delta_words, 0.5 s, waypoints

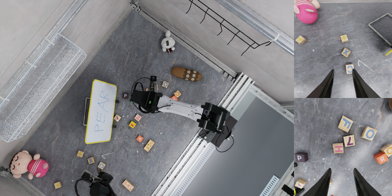R 24 1143 88, -1 98 19, 100 2 -6, 52. L -253 1129 -290, -52 76 40, 61 0 80, 45. Camera 1210, 0 100 8, 100 0 0

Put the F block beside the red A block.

R right 9 down 10 away 109 tipaway 3 cw 25 tipright 3 open 1 L right 0 close 1
